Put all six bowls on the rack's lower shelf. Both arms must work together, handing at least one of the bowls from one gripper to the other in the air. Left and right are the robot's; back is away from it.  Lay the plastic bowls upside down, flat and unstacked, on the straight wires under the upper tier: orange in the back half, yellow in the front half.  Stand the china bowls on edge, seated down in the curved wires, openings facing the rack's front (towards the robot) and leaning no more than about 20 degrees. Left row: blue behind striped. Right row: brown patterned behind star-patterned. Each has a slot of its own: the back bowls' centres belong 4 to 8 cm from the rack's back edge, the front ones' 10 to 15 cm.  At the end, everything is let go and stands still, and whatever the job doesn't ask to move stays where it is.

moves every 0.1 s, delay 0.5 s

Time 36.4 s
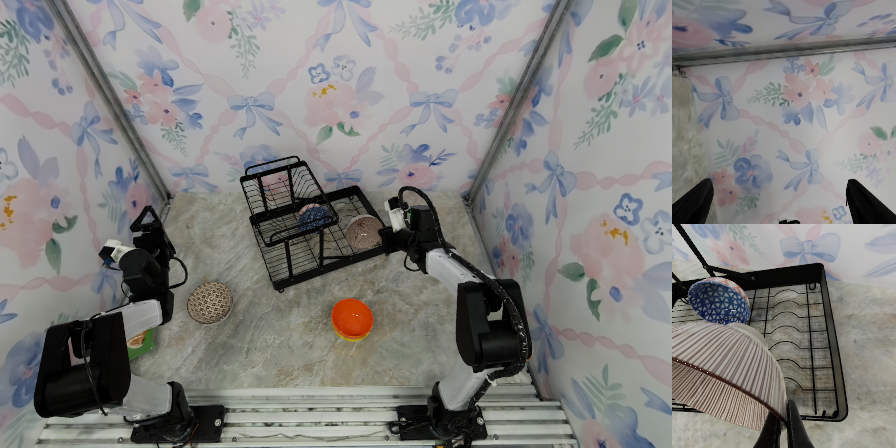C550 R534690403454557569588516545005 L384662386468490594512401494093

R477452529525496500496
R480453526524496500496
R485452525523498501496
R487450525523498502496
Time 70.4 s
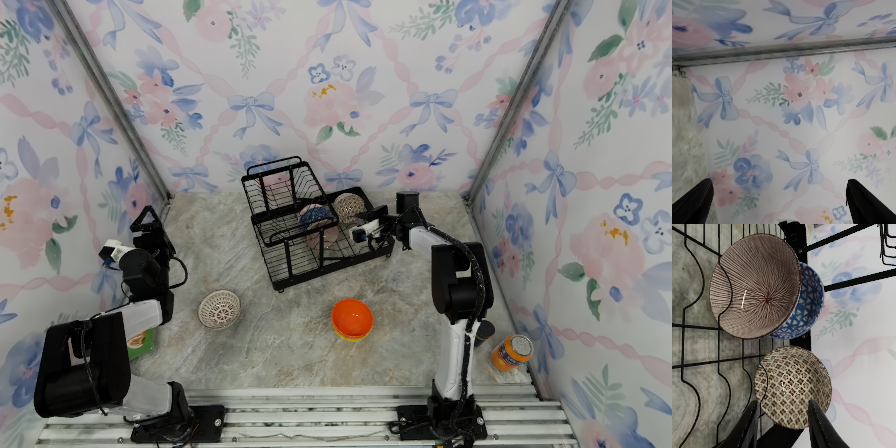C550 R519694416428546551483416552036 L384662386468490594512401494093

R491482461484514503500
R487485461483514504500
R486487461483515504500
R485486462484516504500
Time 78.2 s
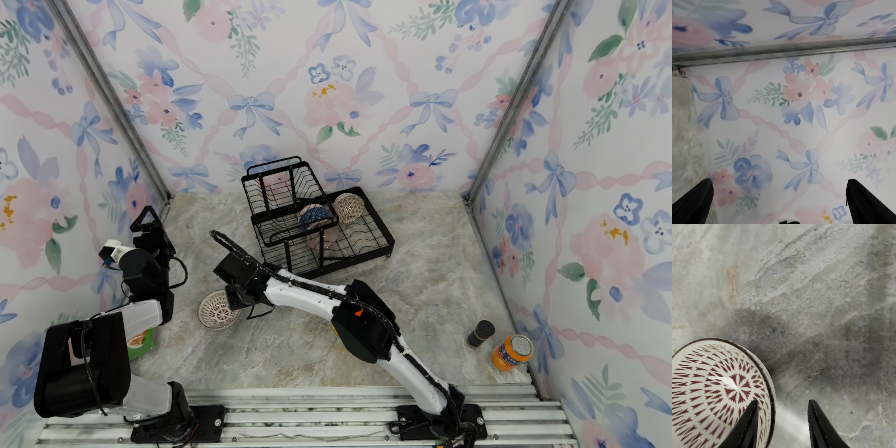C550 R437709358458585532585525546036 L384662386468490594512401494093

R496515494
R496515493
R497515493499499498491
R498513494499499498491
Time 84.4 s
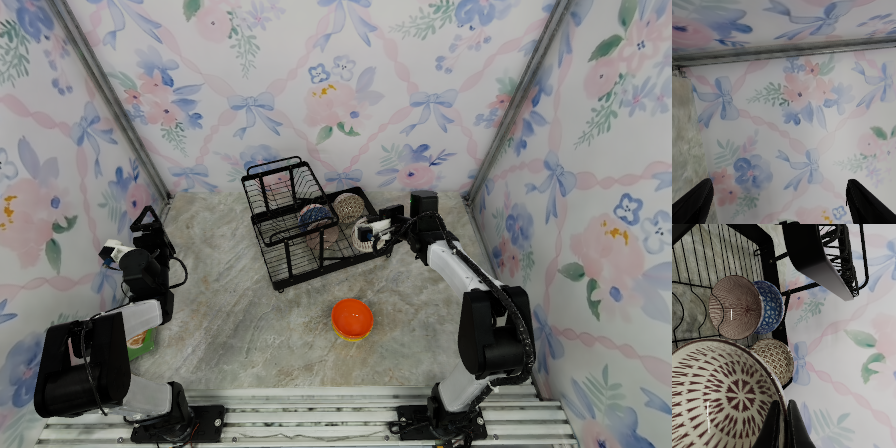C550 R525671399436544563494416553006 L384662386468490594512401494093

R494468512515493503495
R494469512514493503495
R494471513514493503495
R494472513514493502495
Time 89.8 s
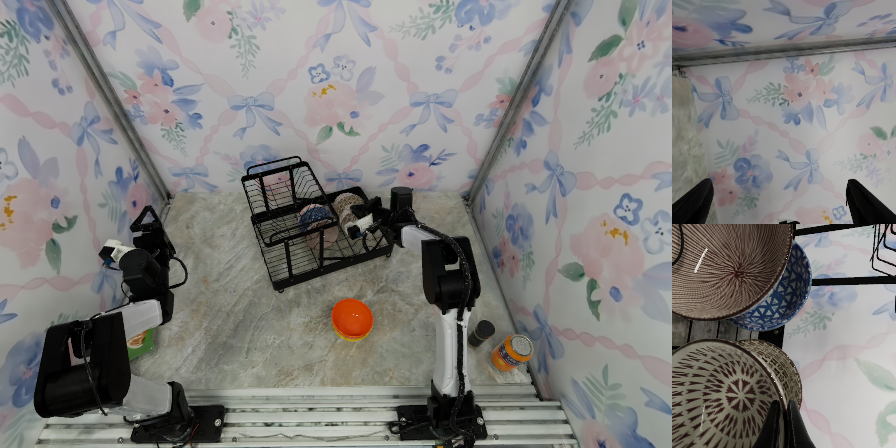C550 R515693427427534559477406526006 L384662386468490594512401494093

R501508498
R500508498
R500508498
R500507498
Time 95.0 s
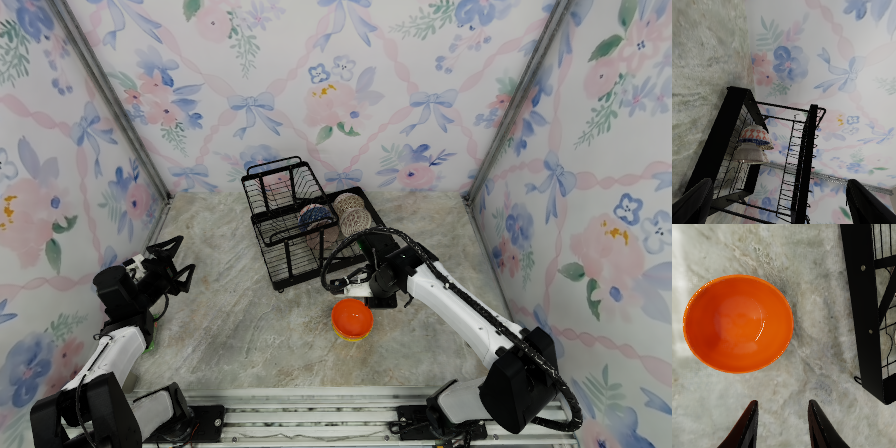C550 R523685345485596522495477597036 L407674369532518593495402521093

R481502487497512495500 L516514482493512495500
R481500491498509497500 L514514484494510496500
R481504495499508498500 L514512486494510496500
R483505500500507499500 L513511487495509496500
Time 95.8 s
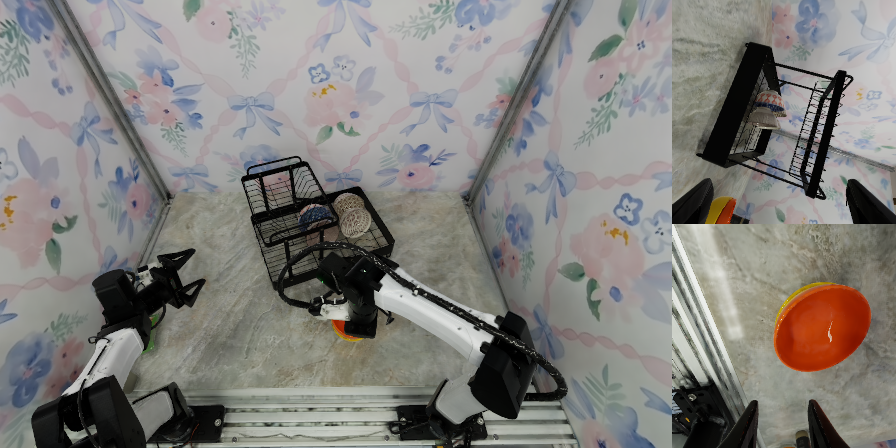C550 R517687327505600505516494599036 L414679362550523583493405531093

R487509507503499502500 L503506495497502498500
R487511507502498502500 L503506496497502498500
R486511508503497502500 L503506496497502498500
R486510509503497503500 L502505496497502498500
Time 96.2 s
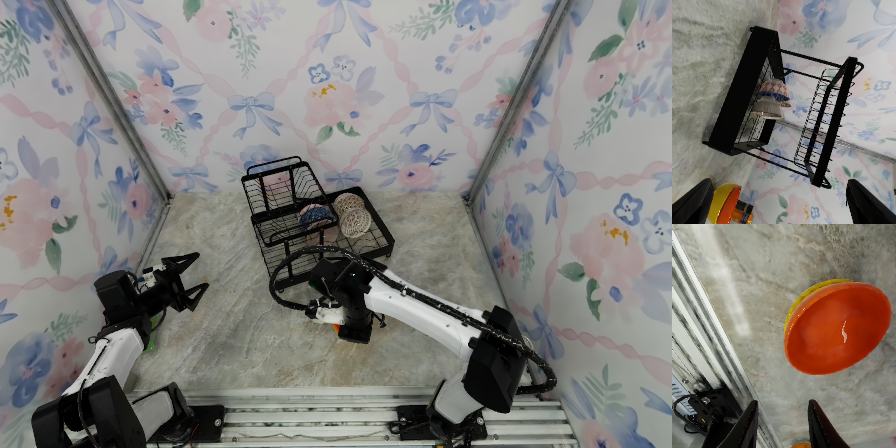C550 R516689325508600502522496597036 L417680360556524579494406533093

R486509508503497503500 L501504497497501498500
R486506508503497503500 L501503498
R486503508503497503500
R486502508503497503500
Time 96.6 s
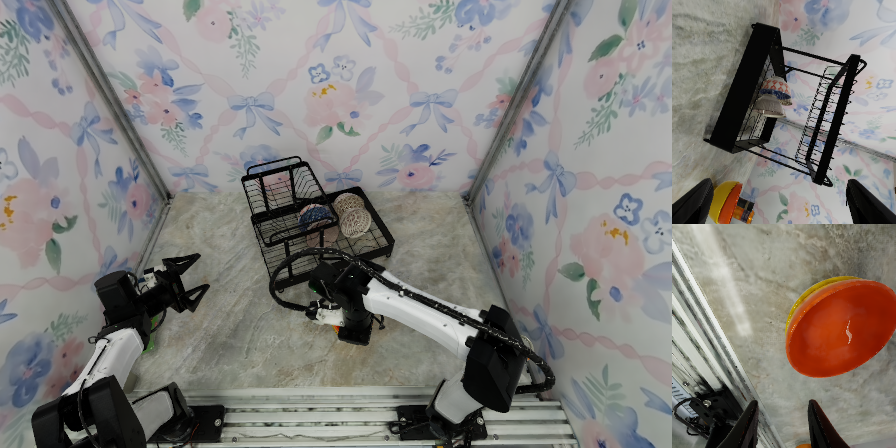C550 R516692324509600501523496597036 L417681360557524578494406534093

R487502508503497503500
R487502508503497503500
R487502507503497502500
R489501506502497502500
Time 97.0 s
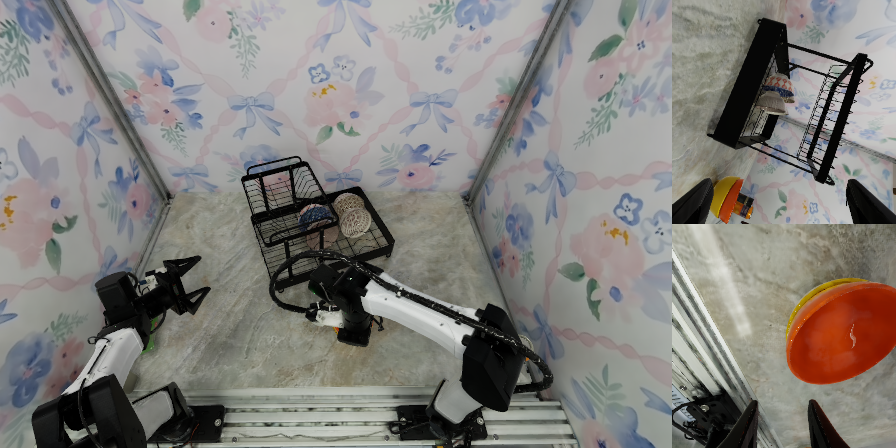C550 R516694325509600502523496597036 L418682359558525577493407536093

R492499505502498502500
R495496505502499502500
R496496505
R497496503
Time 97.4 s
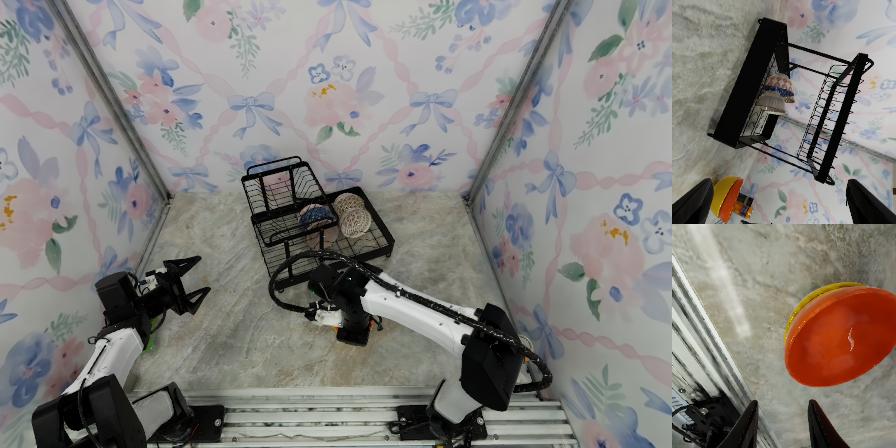C550 R515694325509600502523496597036 L418682359558525577493407536093

R498497502
hold
hold
hold
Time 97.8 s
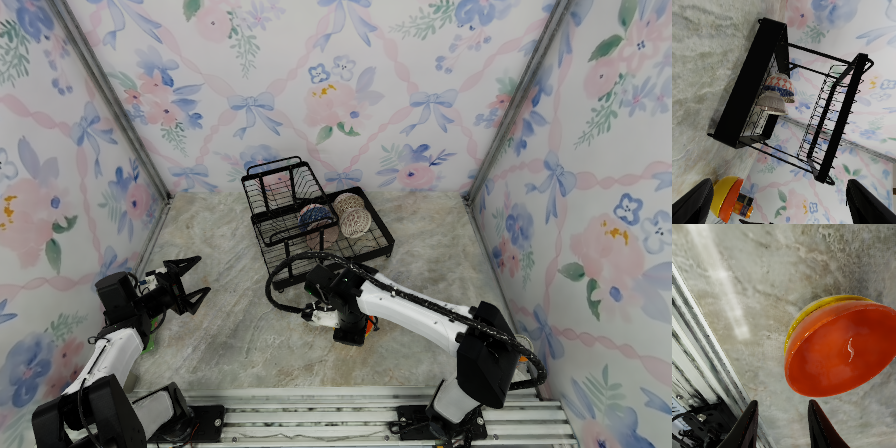C550 R513695326508600503522496597036 L418682359558525577493407536093

hold
R497512503500500501500
R493524506500500502500
R495531505500500501500
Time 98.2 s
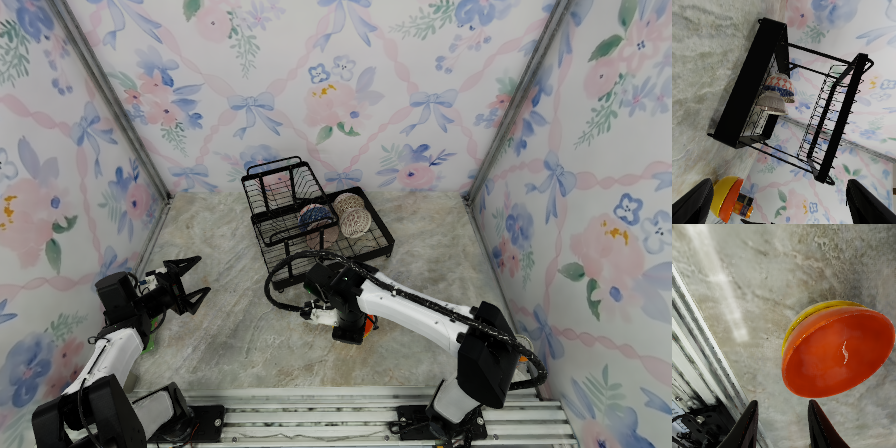C550 R512694326506600504521495598036 L418682359558525577493407536093

R500535501498500499500
R502527499
R502520499498500499500
R502513498499500499492
R504510497498500499492
R505508496498500499495
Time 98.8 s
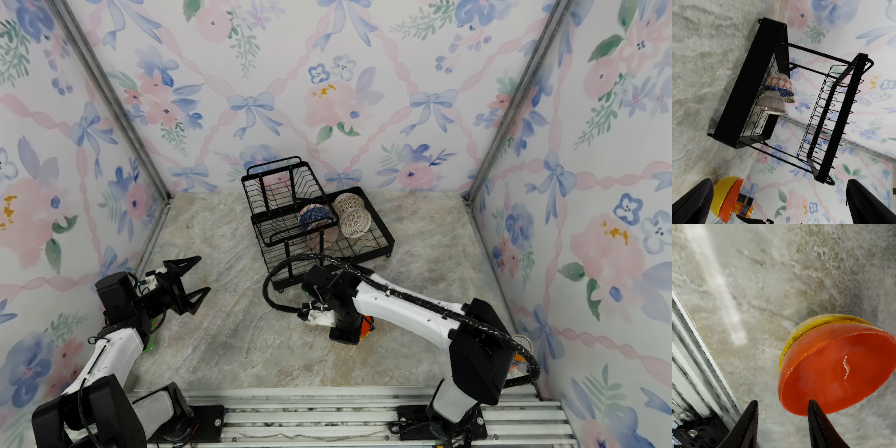C550 R511699328506600504521495598036 L418682359558525577493407536093

R506508496
R506508496
R506508495
R505506496498501499491
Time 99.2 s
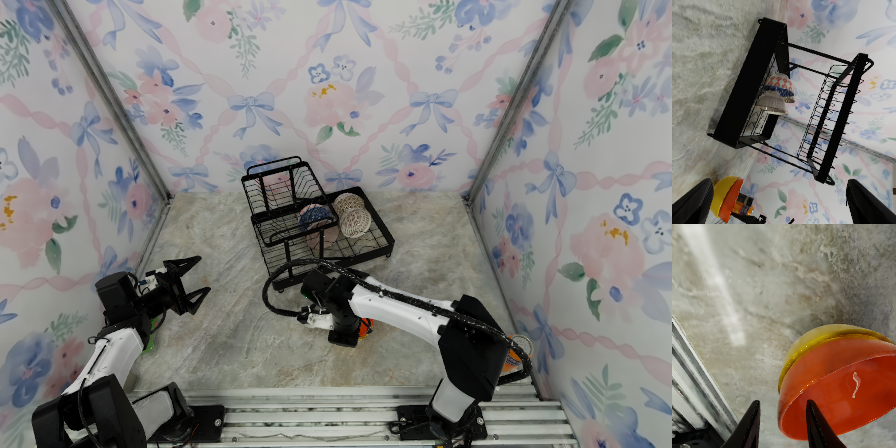C550 R510704328506600504520495598029 L418682359558525577493407536093

R502503498499501500491
R501501499499501500495
hold
hold
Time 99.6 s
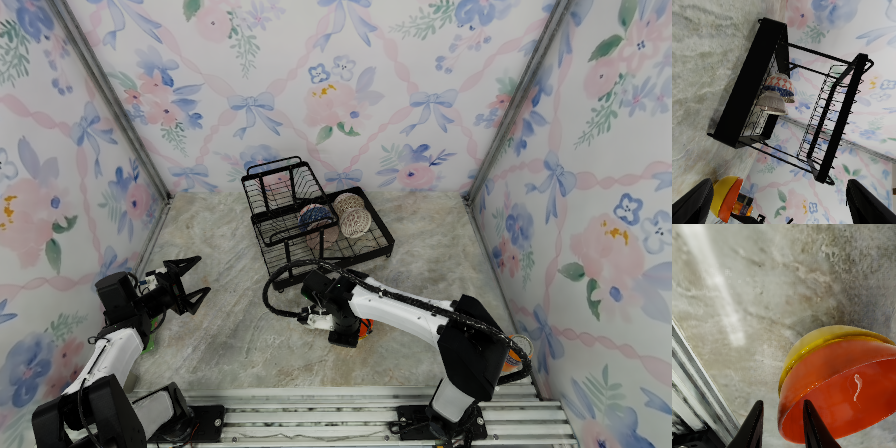C550 R511705328507600504520495598029 L418682359558525577493407536093

hold
R500500499500501500480
R500500500500501500480
R500500500500500500495
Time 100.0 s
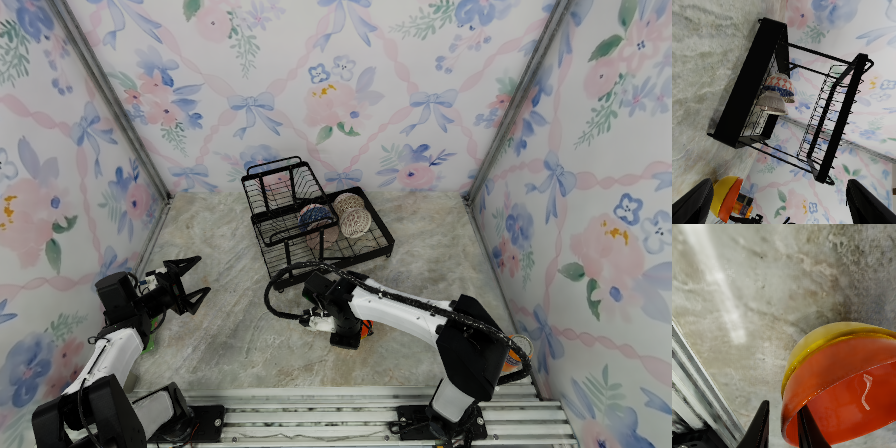C550 R511706327507600503520496598020 L418682359558525577493407536093

hold
hold
hold
R506488496498500497497
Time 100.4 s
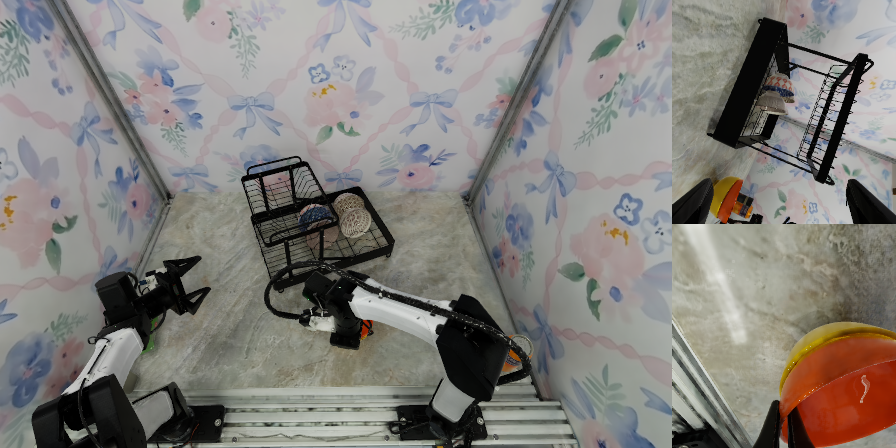C550 R511706327507600503520496598005 L418682359558525577493407536093

R511475491496500494497
R503460497499501499497
R491448506503502504497
R481450509508504512497
R478455509511506517497
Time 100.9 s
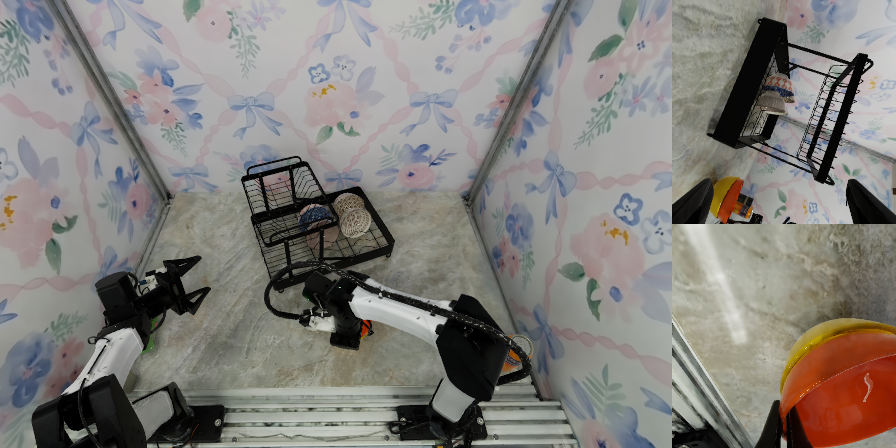C550 R512706327507600502520496598004 L418682359558525577493407536093

R475465504513508521497
R469470505514510524497
R460474506514510527497
R454479508513510528497
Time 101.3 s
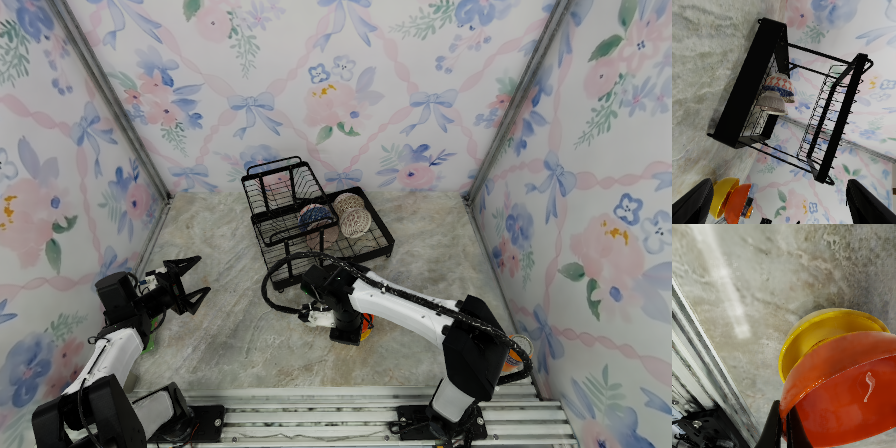C550 R511697327508600502521497598004 L418682359558525577493407536093

R447479512512510529497
R442477514511511531497
R453477513509508526497
R452475514509508526497
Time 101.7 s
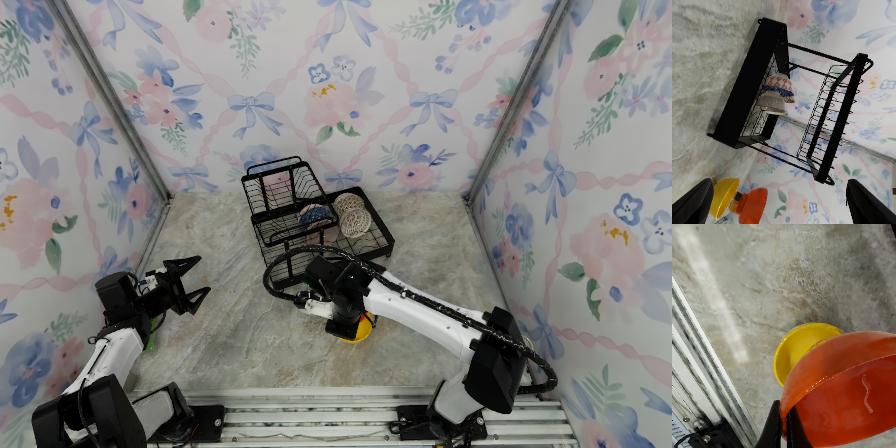C550 R506688329492599512529491595004 L418682359558525577493407536093

R449473515509507527497
R452474514508506525497
R448474515508506526497
R445475517507506527497
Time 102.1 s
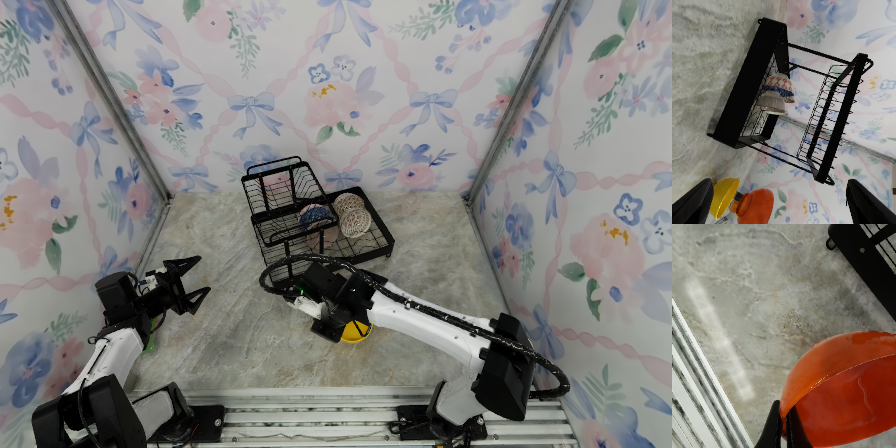C550 R494687330473594521539491592004 L418682359558525577493407536093

R446477516506505526497
R444477517506504527497
R442474518506504528497
R445474516506504526497
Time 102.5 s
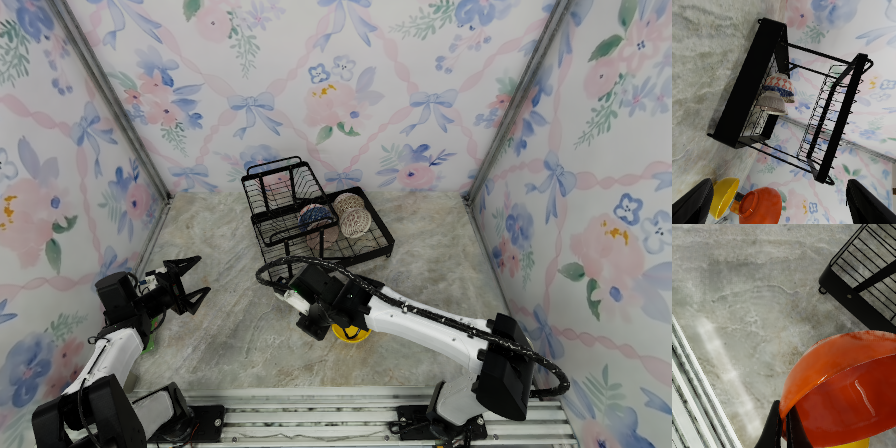C550 R484683333459587527547494588004 L418682359558525577493407536093

R443474516505504527497
R441472518505504528497
R445470518505503527497
R443467519505503528497
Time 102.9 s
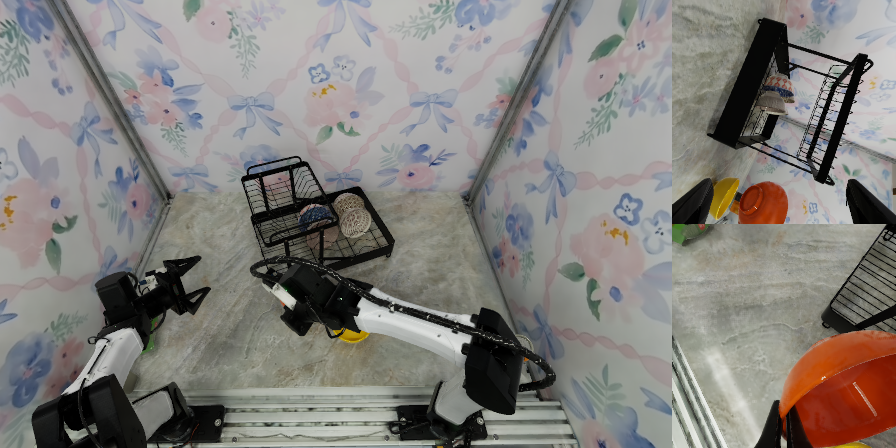C550 R473683336447579531552501586004 L418682359558525577493407536093

R443462519506502529497
R443457520507502529497
R453454515507501526497
R457453513507501524497
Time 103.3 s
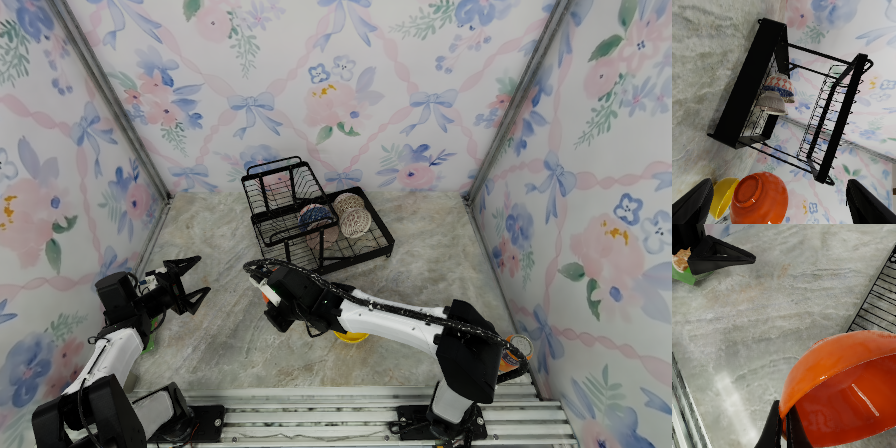C550 R461686340438571533555509583004 L418682359558525577493407536093

R460453512507501523497
R461456512507501522497
R464459510506500520497
R468460508506500519497
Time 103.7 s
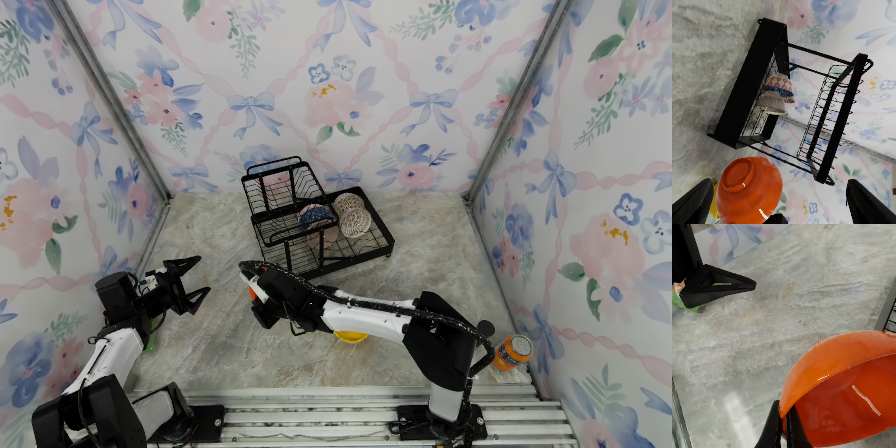C550 R451690344431564535556516581004 L418682359558525577493407536093

R469458508507500518497
R470457508507500518497
R471457507507500518497
R471458507507500518497
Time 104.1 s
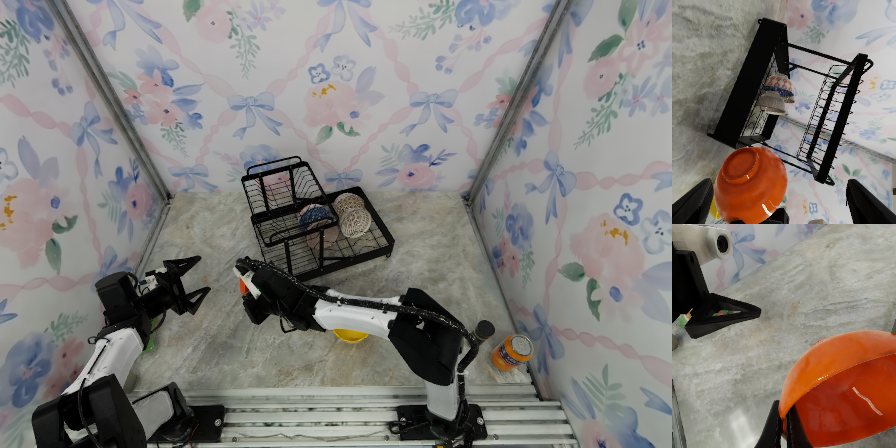C550 R444690347427558536556521580004 L418682359558525577493407536093

R474458505506500517497
R476458504507499516497
R479457503507499515497
R480457503507499514497
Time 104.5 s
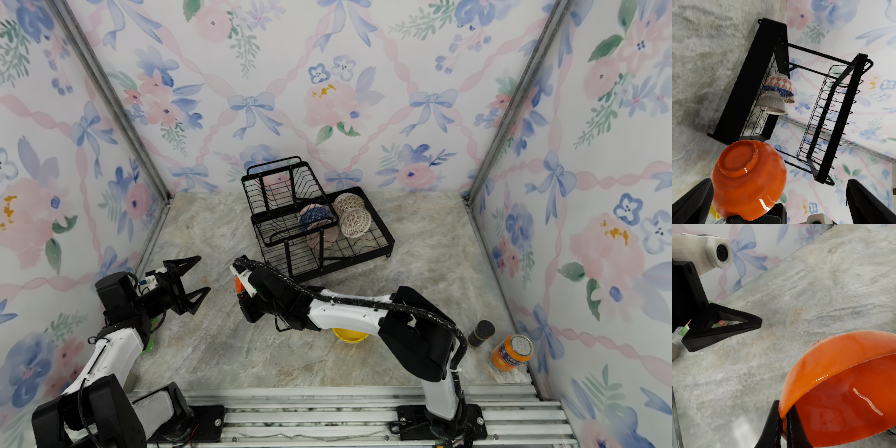C550 R441690349425555537556524579004 L418682359558525577493407536093

R480458503507499514497
R480458503507499514497
R483462502506499513497
R488472502505500510497
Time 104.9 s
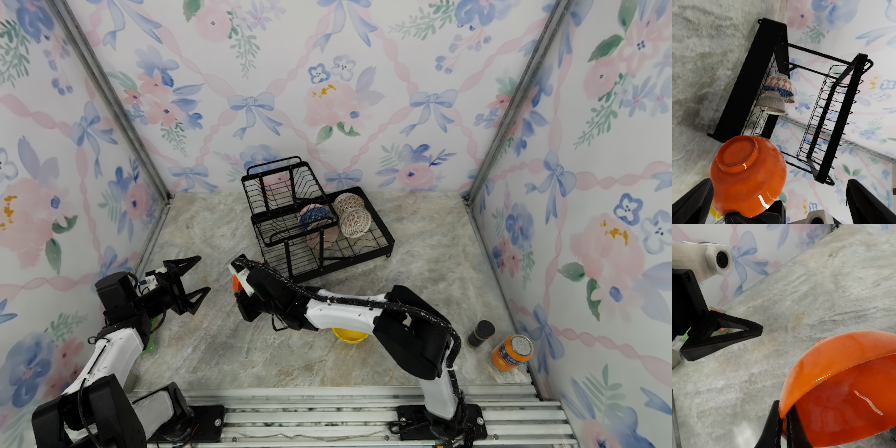C550 R439690349424553537556525579004 L418682359558525577493407536093

R494483502503500506497
R497489502502501504497
R499493502
R500496501
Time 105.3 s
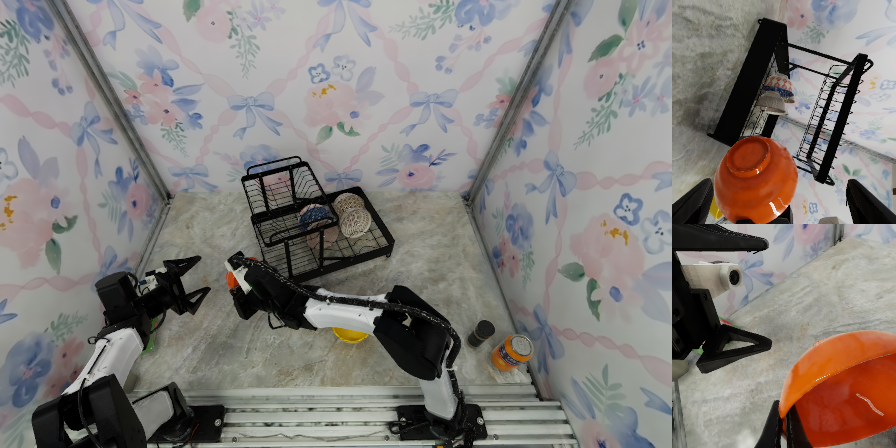C550 R436684350420546538553526580004 L418682359558525577493407536093

R501499501
hold
hold
hold
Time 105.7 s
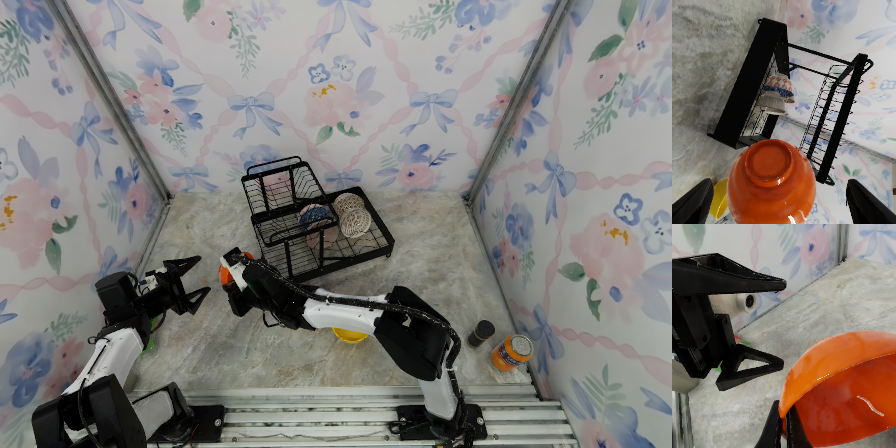C550 R434680350418542538552527581004 L418682359558525577493407536093

L506503509502500500500
L511505516
L511505515503500499500
L510502513502499499500
L509500510502499499500
L511501509
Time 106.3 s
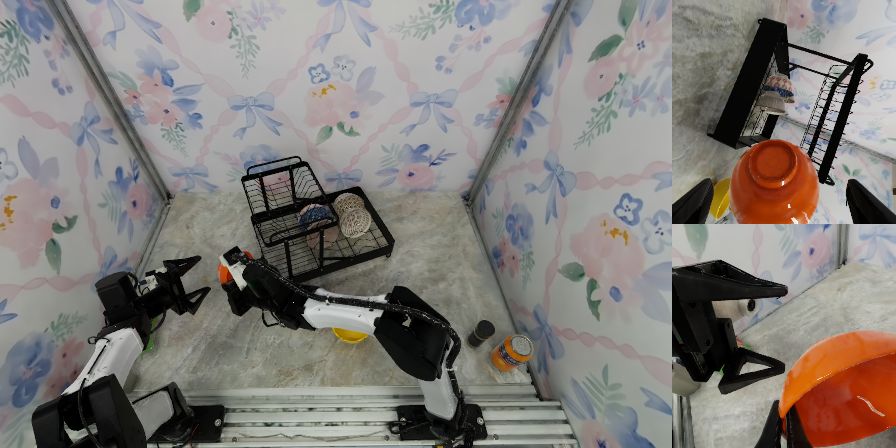C550 R434680350417541539551528581004 L418682359558525578493407536093

L511503507500500499500
L508503506
L506502505500500499500
L506501505
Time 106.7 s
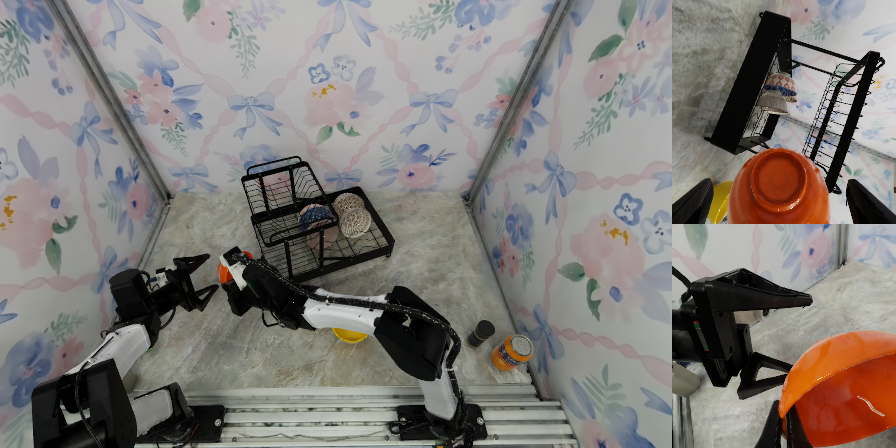C550 R434680350417541539552528581004 L422685363560525576492407536093

L507501504
L508501504
L505500503
L502500503
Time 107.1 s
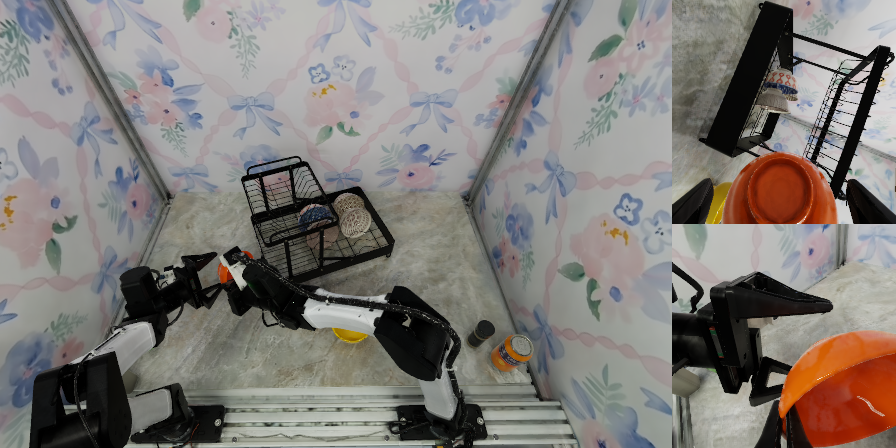C550 R434680350417541539552528581004 L426686365561525575492407537093

L499500502
hold
hold
hold
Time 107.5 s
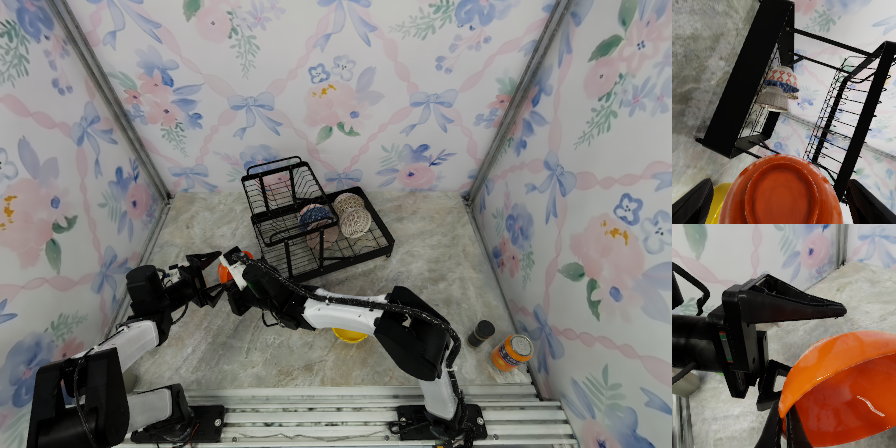C550 R434680350417541539552528581004 L428687366562524575492407537093

L500500500500500500460
L501500500499500500460
L501500500500500500460
L500500500500500500460
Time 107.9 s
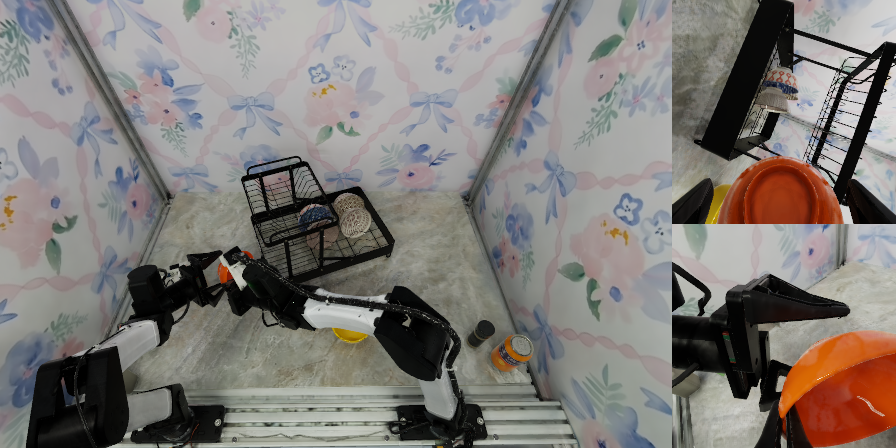C550 R434680350417541539552528581004 L428687366561524575492407537093

L500500500500500500460
L500500500500500499460
L500500500500500499460
hold
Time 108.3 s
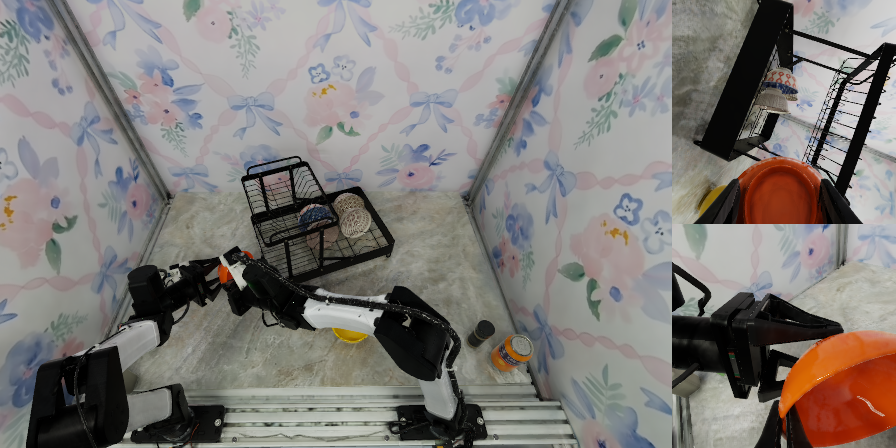C550 R434680350417541539552528581004 L428687366561524576492407536052

hold
hold
hold
R500499500500500500523
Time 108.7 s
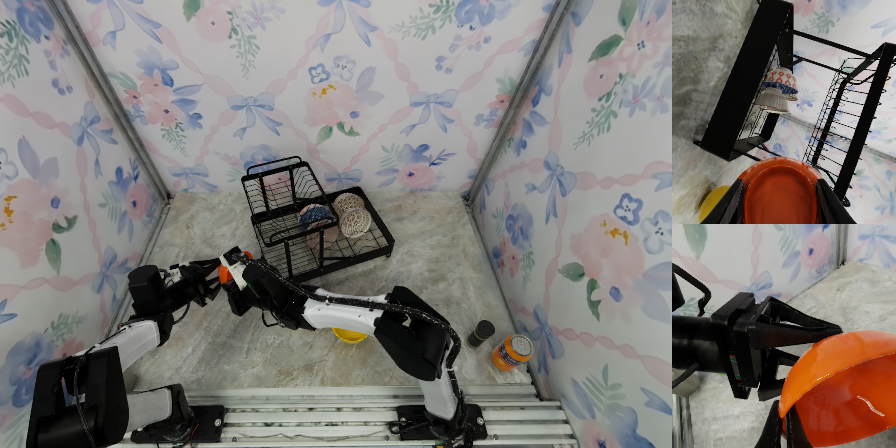C550 R434680350417541539552528581004 L428687366561524576491407537049

R500499500500500500523
R500499500500499500517
hold
hold
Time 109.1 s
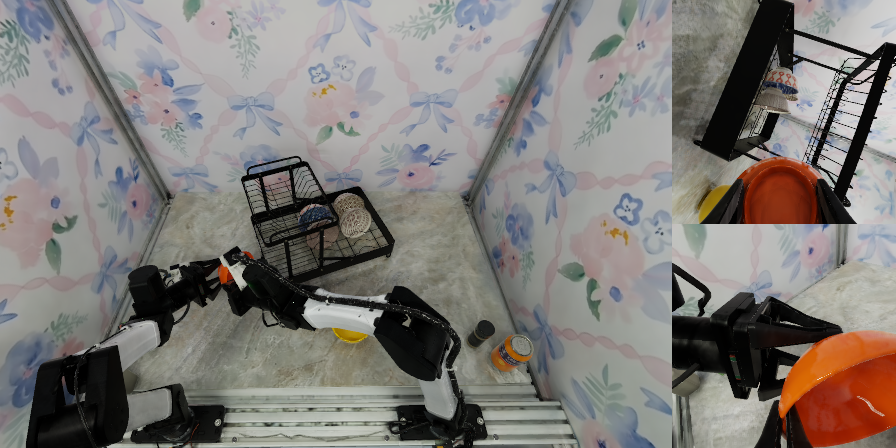C550 R434680350417541539552528581004 L428687366561524576491407537049

hold
R505501498
R510502495499500499500
R522508489498501495500
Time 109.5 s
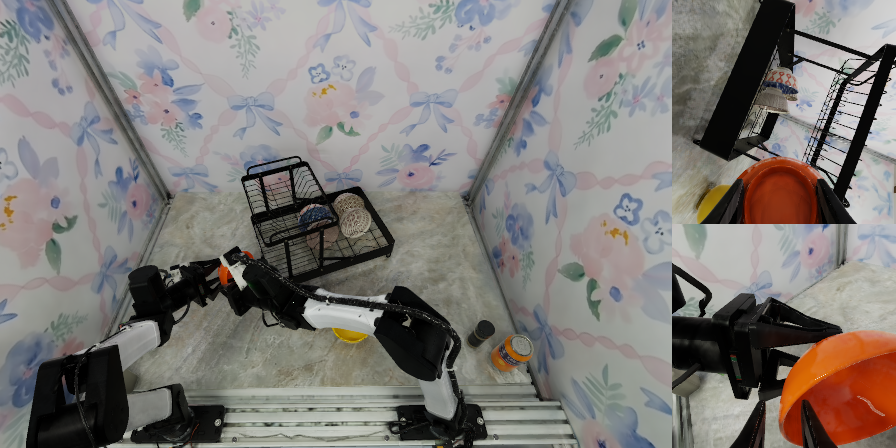C550 R434680350417541539552528581025 L428687366561524576490408537049

R531512486496501491500
R527513488496501491500
R531513488495502486511 L500495507506502505490
R536516488493504481511 L499490514513503510490
R533518490494504482505 L499490514513503510490
R538518489494504479500 L499485519516504511490
R543521488493504476500 L499483522518504512490
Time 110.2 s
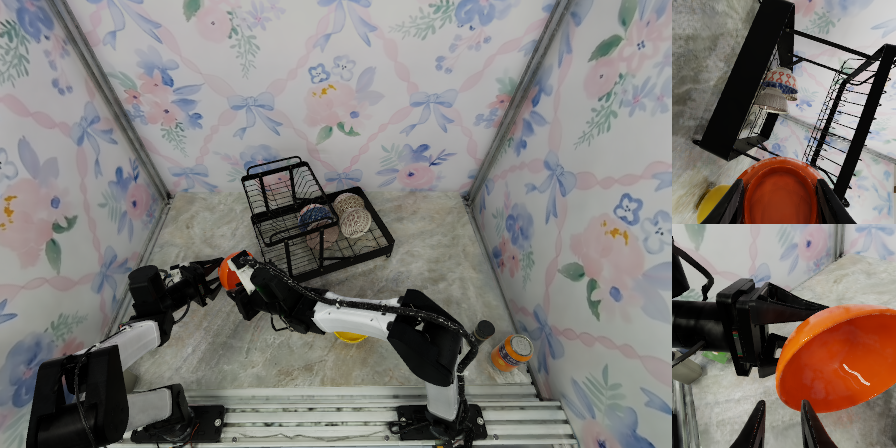C550 R442680346419545538553527580025 L428687366561524576490408537049

R540521488493504477500 L499484521516504511490
R543518488494504477500 L499485521517504512490
R545515489495504477500 L500484522518504512490
R543513490495504478500 L500484522517504512490
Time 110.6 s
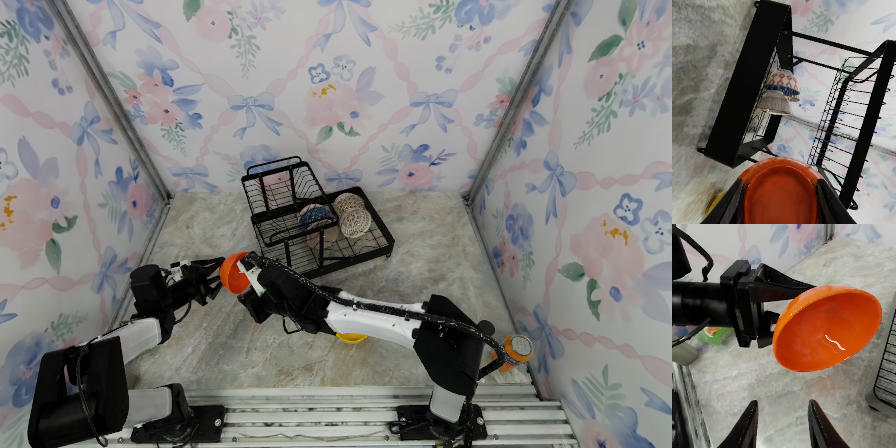C550 R450678344426555539558524578036 L428688368561523576497405531049

R545512490496504478500 L500484522518503512490
R547513490496504478500 L500483522519503513490
R549514490496503478500 L500485523519503513490
R551516489496503478500 L499485524520503514490
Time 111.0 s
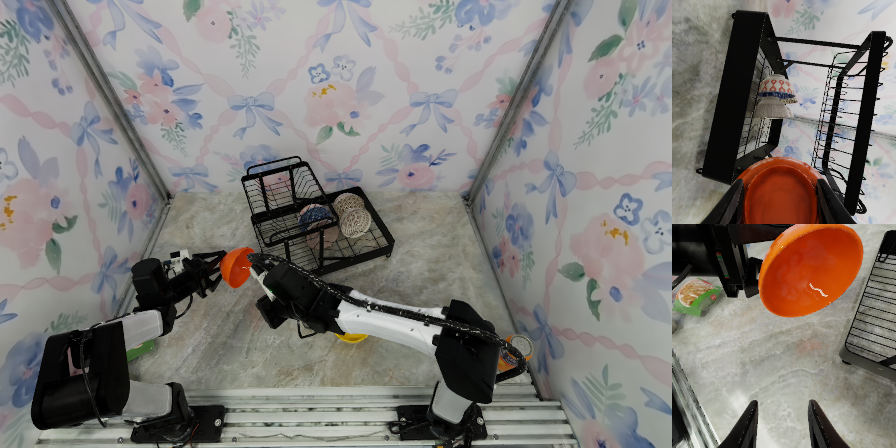C550 R461682341438569538565517574036 L427687373561521576506403521049

R553519489496503477500 L499484525521502514490
R552523489496503477500 L499484524520502514490
R555529488495504476500 L500483525522502515490
R556532487495504475500 L499483528524502516490
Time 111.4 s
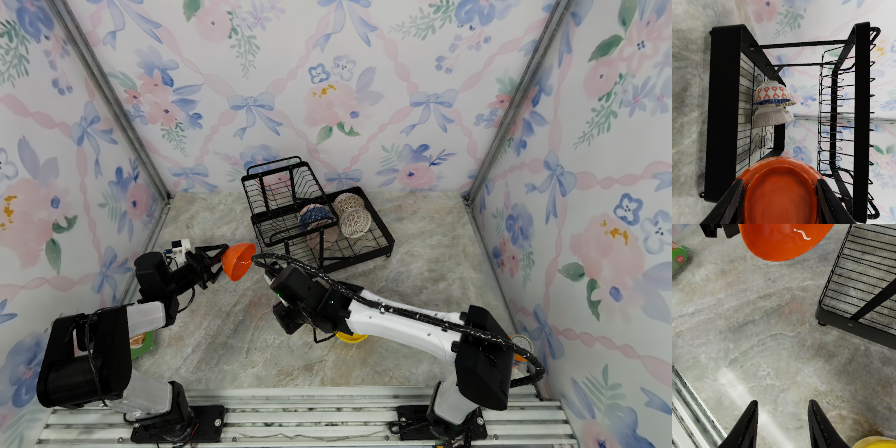C550 R473684337452580537570509571036 L428685378562517576517402509049

R546527490496503479500 L499485523521501513490
R539526494497503483500 L499485524522501514490
R533527496498502487500 L500483525524501516490
R532535497497502487500 L501482529527501518490
